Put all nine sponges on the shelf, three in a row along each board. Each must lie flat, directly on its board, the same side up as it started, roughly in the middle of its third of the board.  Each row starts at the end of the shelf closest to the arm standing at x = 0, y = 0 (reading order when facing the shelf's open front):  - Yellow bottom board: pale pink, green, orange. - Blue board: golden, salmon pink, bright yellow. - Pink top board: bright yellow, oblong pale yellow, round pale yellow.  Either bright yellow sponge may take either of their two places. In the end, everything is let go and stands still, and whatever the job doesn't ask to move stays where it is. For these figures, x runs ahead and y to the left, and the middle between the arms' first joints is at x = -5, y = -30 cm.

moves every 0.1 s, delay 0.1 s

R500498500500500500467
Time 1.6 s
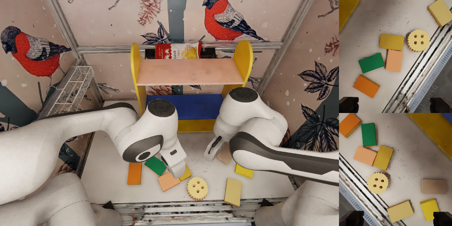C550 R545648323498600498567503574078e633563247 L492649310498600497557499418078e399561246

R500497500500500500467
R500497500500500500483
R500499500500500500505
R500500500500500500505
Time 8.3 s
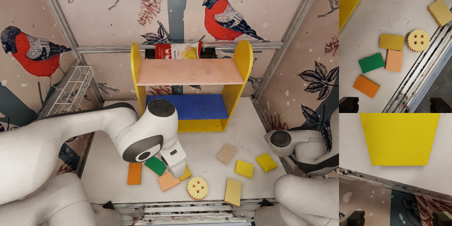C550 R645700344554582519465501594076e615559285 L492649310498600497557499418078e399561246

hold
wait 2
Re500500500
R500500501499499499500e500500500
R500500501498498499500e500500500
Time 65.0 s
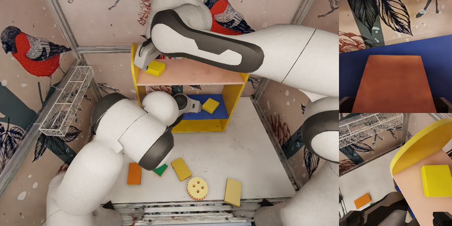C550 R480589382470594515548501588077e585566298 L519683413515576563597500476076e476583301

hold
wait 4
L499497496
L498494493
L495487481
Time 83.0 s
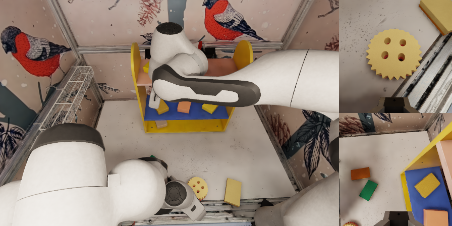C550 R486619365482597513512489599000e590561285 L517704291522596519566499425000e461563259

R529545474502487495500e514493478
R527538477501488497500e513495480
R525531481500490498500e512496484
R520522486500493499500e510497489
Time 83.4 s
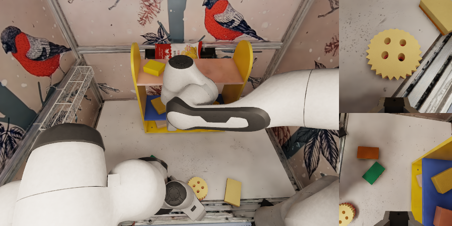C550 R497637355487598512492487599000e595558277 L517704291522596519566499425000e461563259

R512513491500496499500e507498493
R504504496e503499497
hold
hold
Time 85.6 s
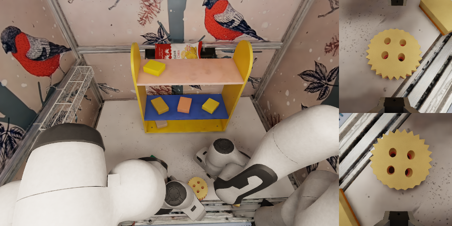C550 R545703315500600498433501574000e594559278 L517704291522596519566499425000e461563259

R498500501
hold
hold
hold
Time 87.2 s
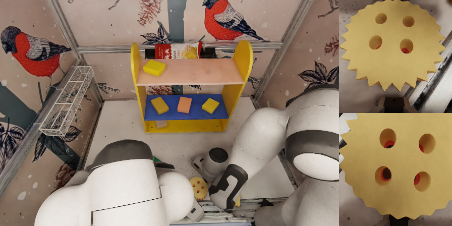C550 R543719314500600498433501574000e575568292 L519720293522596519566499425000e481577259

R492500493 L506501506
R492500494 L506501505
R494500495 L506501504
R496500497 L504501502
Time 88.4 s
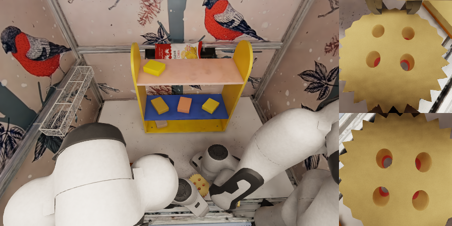C550 R540707312500600498433501574000e586561282 L522708295522596518566499425000e469567262

R498493496 L502492502
R498503497 L502502504
R497501498 L503501503
R497499498 L503499502
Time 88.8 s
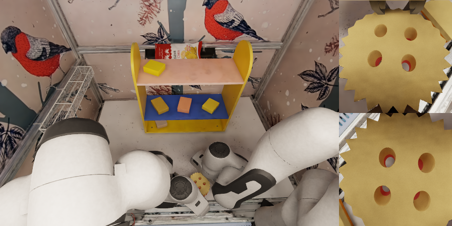C550 R540704312500600498433501574000e592559278 L521704295521596518566500425000e463564263

R497499498 L503499502
R497499498 L503499502
R497499498 L503499502
R497497500 L505496507
R497495502500501500500 L506494511501501499500
R500488511500502500500 L508488520501502499500
R502483517500503500500 L510482527501503498500
R504476526501504499500 L511474536501504498500
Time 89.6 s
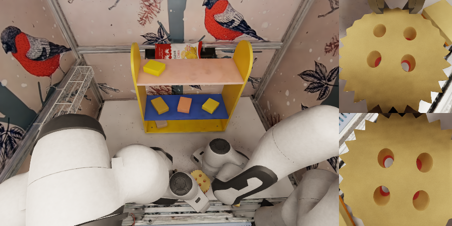C550 R541701316500600498435501576000e595558278 L522702299522596518565500424000e461562265

R504472529501504499500 L511471540501505498500
R505469531500505499500 L512468542501505499500
R506469531500505499500 L513467542501506499500
R506467529500504499500 L513466539501506498500
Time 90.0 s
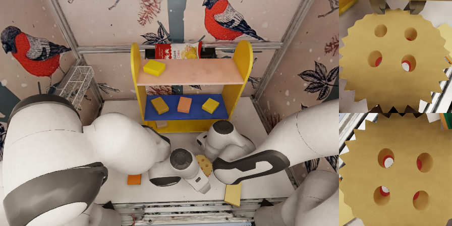C550 R545689330500600499441501581000e604557274 L524691315524596517559500420000e449559274

R505466526501505499500 L514464536501506498500
R505463523500506499500 L513461534501506498500
R505462523500506499500 L512459534501506498500
R505460521500506498500 L512458532501507498500
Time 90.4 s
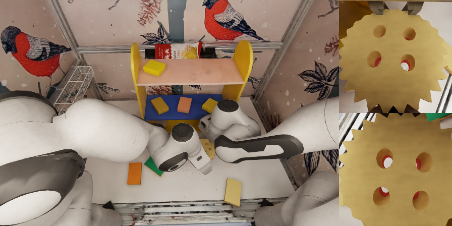C550 R549675343501600500448501586000e611557269 L527676329527595515552499415000e440556275

R505460519501506498500 L512458531502507498500
R504458515501507498500 L512456527501507498500
R504457512500508499500 L511455525501507498500
R503456508500507499500 L510453521501508498500
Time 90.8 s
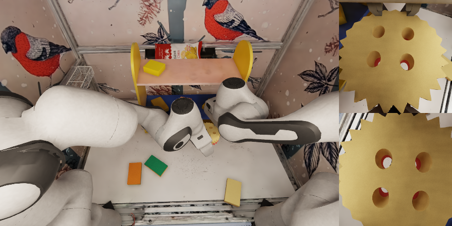C550 R553657352504600501458500591000e616557264 L530659341530594513542499409000e433555275

R503455507500507499500 L511452519501508498500
R503455505500508498500 L511452517501508498500
R503454504500508498500 L511452517501508498500
R502454504500508498500 L511452516501507498500
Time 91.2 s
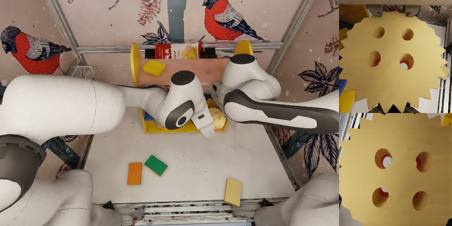C550 R556638357505600501469500595000e620558260 L532640348534594510531499405000e427555275

R502454503500508499500 L511452515501507498500
R502456508499508499500 L511453519501508498500
R502458512499508499500 L512455523500508498500
R502462520499507498500 L513460531500508498500
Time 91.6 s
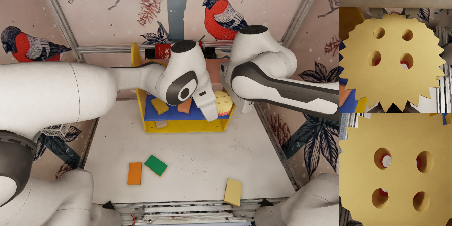C550 R560619361507600501481500598000e620558259 L535620355537593507519499402000e426555276

R503465525499507498500 L514465535501508499500
R502476528500506499500 L514476536501506499500
R500486527500504499500 L513485534500504499500
R499492525500503500500 L512491531
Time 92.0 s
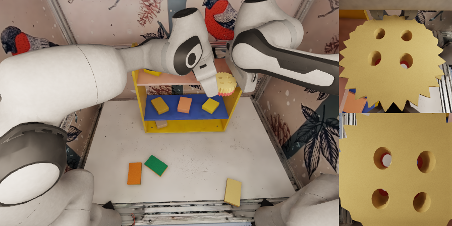C550 R563606372510600500491501600000e614557266 L537607369539592503509499400000e436556279

R499496527499502500500 L511495533501502499500
R498499529499502500500 L511498534
R498502529 L510501533500502499500
R497503529 L510502533
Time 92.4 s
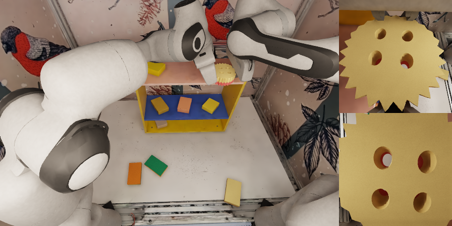C550 R565605385511599500494501600000e609557275 L539606383540592502505499400000e449560284

R498503529500501501500 L510502533
R497505528 L510504532501501500500
R498507529499501501500 L511506531
R498506530 L511505532500501499500
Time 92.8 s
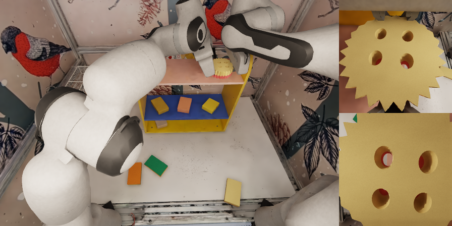C550 R567607397512599500496501600000e603559285 L541608396540592501503499400000e460567292

R497504524 L510504526
R497507523499501501500 L511507526
R499509524 L512508527501501500500
R501515524 L514515526
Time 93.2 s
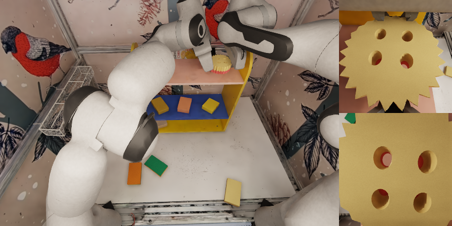C550 R568610408511599499498501600000e598562294 L543611408540592500502499400000e466576301

R501519519 L514519520
R499515508 L512515508
R496512502 L510511504
R493507499 L507506501
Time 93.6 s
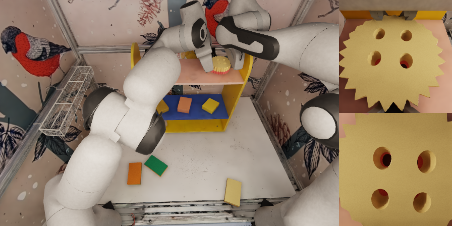C550 R571617416512599499498502600000e596564300 L545618414540592499501499400000e469584309

R493503499 L506502501
R496500498 L500500500
R500500498 L494500499
R501500498 L491501499
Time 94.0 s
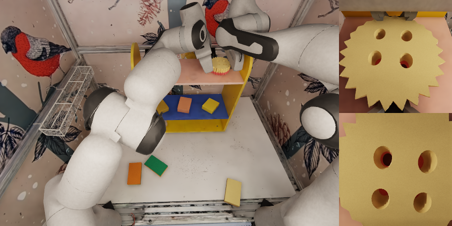C550 R571618416511599499498501600000e596564300 L545618415540592500501499400000e469583309

R503499499 L489502500
R503495499 L489501501
R502492499 L490499501
R502485498 L492491500
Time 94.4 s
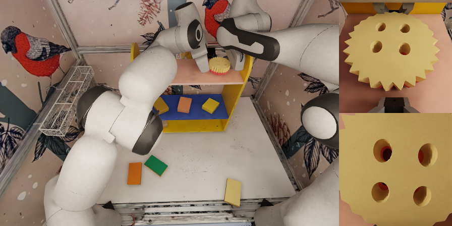C550 R572617416511599499498501600000e596564300 L541618415541591499501499400000e468581307

R503482498 L494485501
R503476499 L496477500
R502474499 L496474501
R501483499 L498485501
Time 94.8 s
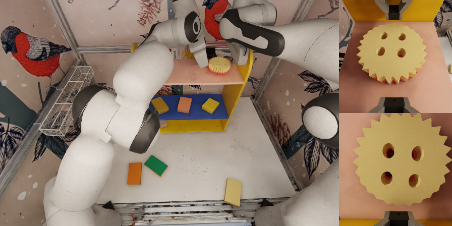C550 R573609415511599499498501600000e597564300 L539609414541591500501499400000e466579307

R500496500 L499498502
R500503501 L501507503
L501504502
R500498499
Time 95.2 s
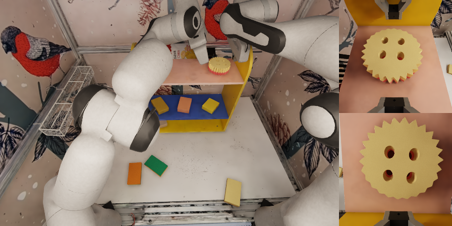C550 R573607416511599499498501600000e596564300 L539607414541591500501499400000e466580308

R500498499
hold
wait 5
R500500492500500500540 L499500493500500500540
R500499485500500500540 L499499486500500500540
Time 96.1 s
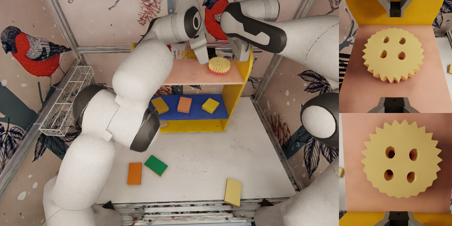C550 R573606415510599499498502600004e597564299 L539607414540592500501500400004e465579307

R499498473501500500540 L498497473500500500540
R499497467501500499540 L497496466500500500540
R499499468501500499531 L497498467500500499531
R499499469501501499518 L497499468500500499519
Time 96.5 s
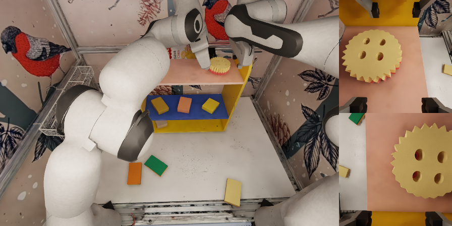C550 R573605404510599498497502600068e601560290 L539606404540592500501499400068e462571298

R499500468 L497500468
R499499465 L497498465
R499498465 L497497465
R500499466 L496498465
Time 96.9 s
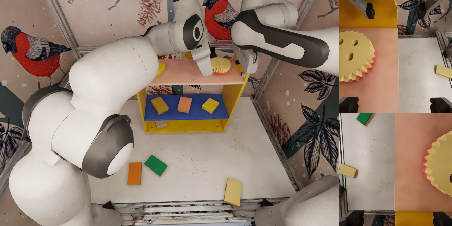C550 R572604390511599499498502600078e607557278 L539605390541591500501499400079e454563288

R499499467 L497498466
R499498466 L497498466
R499498466 L497498466
R499499468 L497498467
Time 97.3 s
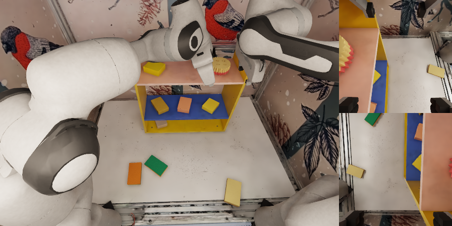C550 R572602376511599499498501600078e614557268 L538603376541591500501499400079e443558281

R500501480 L498499480
R500501485 L498500485
R500501486 L499500485
R500499483 L499499481
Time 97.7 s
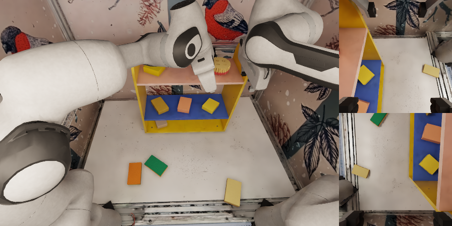C550 R572602368511599499498501600078e618557260 L538603367541591500501499400079e435556279

R500499486 L498499486
R500501490 L498500491
R499502493 L500500491
R500500492 L499499492
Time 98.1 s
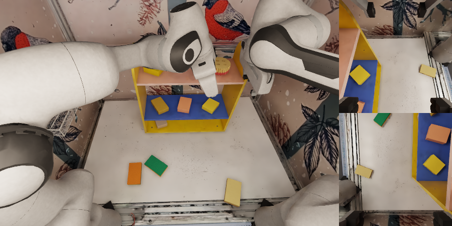C550 R572602362511599499498501600078e620558256 L537602362541591500501500400079e430555278

R501500492 L499500492
R500500492 L498500492
R500501493 L499500492
R500501496 L499500495
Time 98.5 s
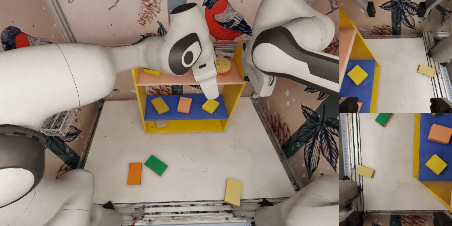C550 R572601359511599499498501600078e622559254 L537602359541591500501500400079e428555277

hold
hold
hold
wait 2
L496503500499498501500e498500499
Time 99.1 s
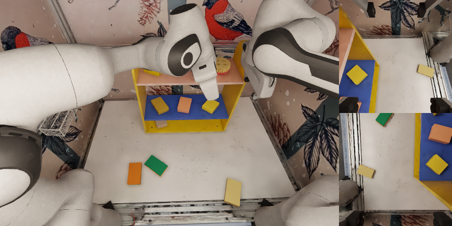C550 R572601359511599499498501600078e622559254 L537602358541591500501500400079e427555277

L486512502497493502500e493499497
L471524503496486503500e485499493
L458534501495481504500e477499487
L450540496494477505500e474499480
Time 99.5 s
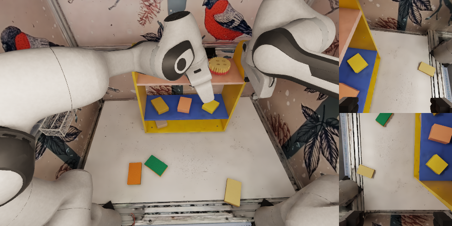C550 R572601359511599499498501600078e622559254 L529609359537593501517494402079e424555275

L445544493495474506500e476500474
L441547489497472507500e479501467
L439549485498472507500e483502462
L441548483499473508500e490503461
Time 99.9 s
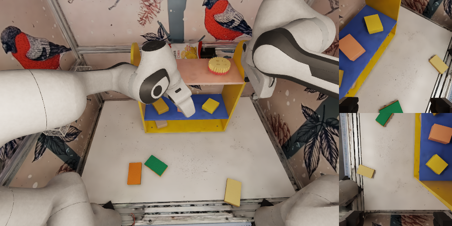C550 R572601359511599499498501600078e622559254 L505628356527596507555490417079e415555264

L445545484500475508500e497504463
L453538485501479507500e501504467
L463529488501484506500e503504474
L478517493501491504500e503502485
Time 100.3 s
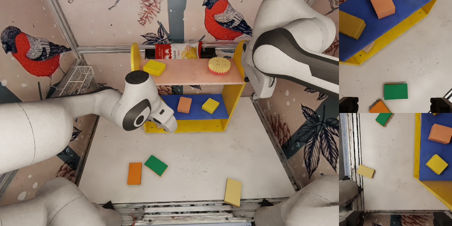C550 R572601359511599499498501600078e622559254 L483646349513598513580497441079e413556250

L494505498501497502500e502501495
hold
hold
hold
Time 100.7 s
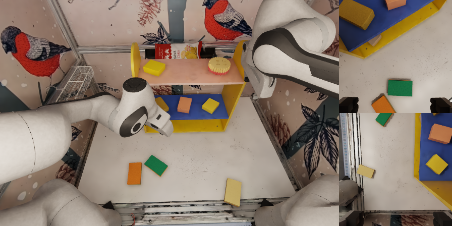C550 R572601359511599499498501600078e622559254 L480649348510598515583500445078e414557247

hold
R499502500499499500500e499500501
R497507500498497501500e498499501
R495515500497494501500e495499503
R493523501495491501500e492498504
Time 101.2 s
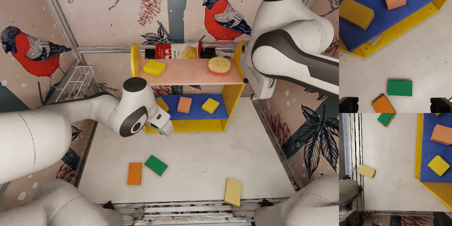C550 R571603358511599498495503600078e622559254 L480649348510598515583500445078e414557247

R492531500494489501500e488497505
R490536499492487502500e486497506
R491541497491486504500e486497507
R492546495490485505500e486497508
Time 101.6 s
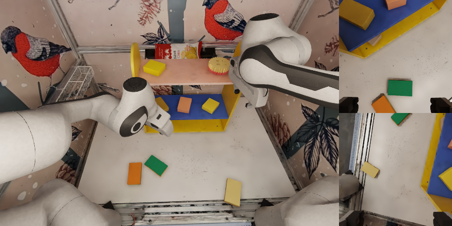C550 R568617357510599490477512597078e618558257 L480649348509598514583500445078e414557247

R494550494490484506500e485498509
R494554491490483506500e484498511
R496556489490483508500e484498513
R499557485489484509500e485499514
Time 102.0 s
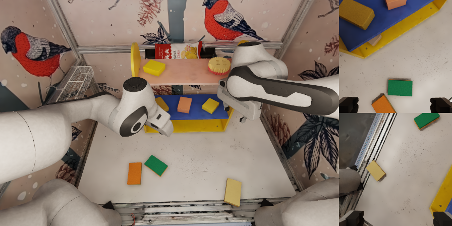C550 R566639354506597476452524585078e612557261 L480649348509598514583500445078e414557247

R502557482489484511500e486499515
R503556480490485512500e487500517
R504555477491486512500e488500518
R506553474491487512500e489501518
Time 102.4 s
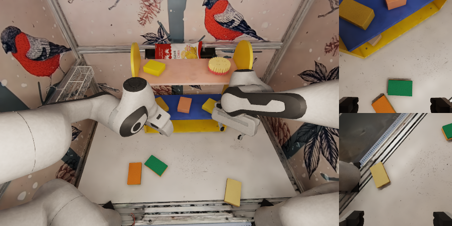C550 R567663345499592462430527566078e607557267 L480649348510598514583500445078e414557247

R508550472492488513500e490501519
R509546471493489513500e492502519
R510542470494491513500e494502518
R509538469495492512500e495502518
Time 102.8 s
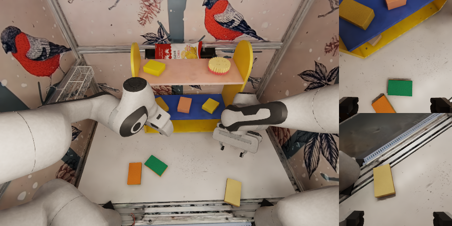C550 R571683333492586450415521549078e603557275 L480649348510598514583500445078e414557247

R509533470495493512500e496503517
R509529470496494511500e497503516
R508524473497495510500e498503514
R507520475498495509500e499502512
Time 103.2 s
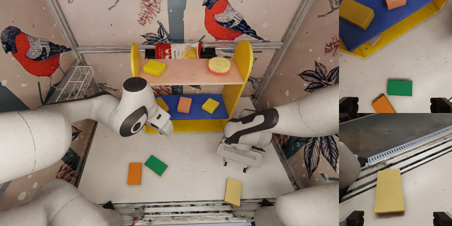C550 R575697319484580442408510539078e602558282 L480649348510598514583500445078e414557247

R505516478498496507500e500502510
R504512483499498506500e500502509
R503509488500499505500e500501506
R502505494500499503500e500501504
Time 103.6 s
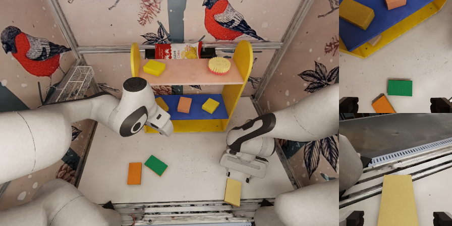C550 R578703310480577439406502533078e602559285 L480649348510598514583500445078e414557247

R500502499e500501503
hold
hold
hold
hold
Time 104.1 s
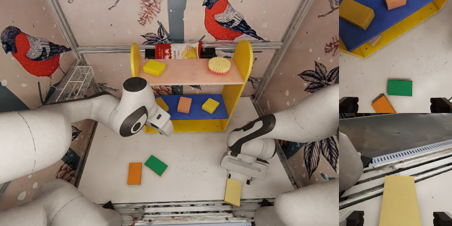C550 R579704309480577439405501533078e602559286 L480649348510598514583500445078e414557247

R498505499
R497510497
R495518494
R494522493
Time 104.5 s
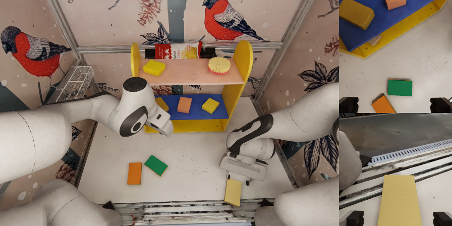C550 R578707308480577439405501532078e601560290 L480649348510598514583500445078e414557247

R494523492
R495521492
R496517493
R496514494
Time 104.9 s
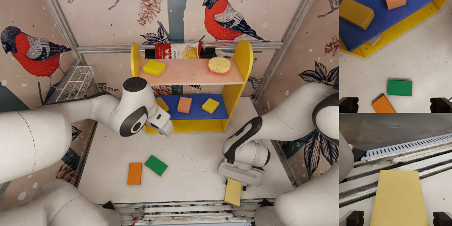C550 R576715305480576439405501532078e600564301 L480649348510598514583500445078e414557247

R497508497500501500495
R499504499500501500495
R499501500500501500495
R500501500500500500495
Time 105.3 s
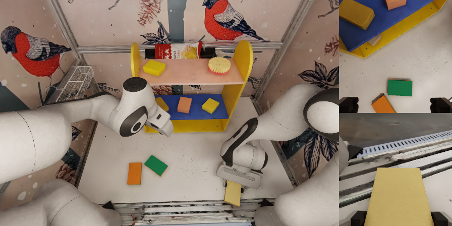C550 R576719304479576439406501533070e599567306 L480649348510598514583500445078e414557247

R500501499500500500495
R500501500501500500495
R500496500501500500495
R500491499500500500495
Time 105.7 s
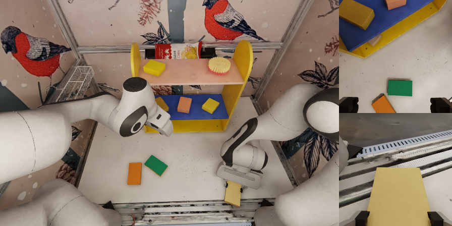C550 R576719304479577439406501533059e599566305 L480649348510598514583500445078e414557247

R500480499500500500495
R500474500500500500495
R500466499500500500495
R500462499500500500508
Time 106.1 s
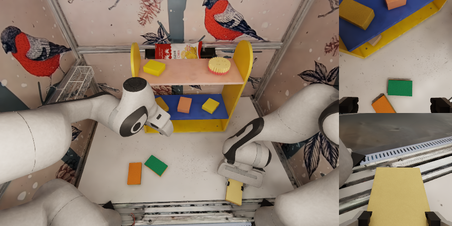C550 R575711304479576439406500533056e600562294 L480649348510598514583500445078e414557247

R501476499
R501492499
R501504498
R500502501
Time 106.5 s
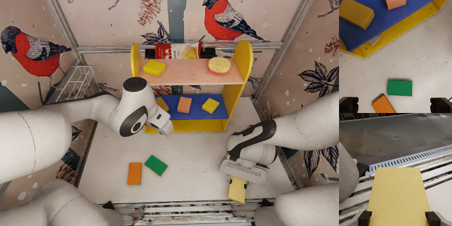C550 R575703303479577439406500533057e600558279 L480649348510598514583500445078e414557247

hold
hold
hold
hold
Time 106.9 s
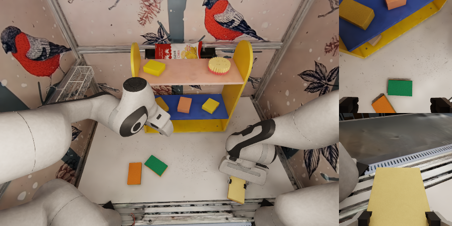C550 R575703303479577439406500533057e600558280 L480649348510598514583500445078e414557247

hold
R498494504500502500500
R495488508500504500500
R486474518500507500500
R480464524500509500500
R477458529500511500500
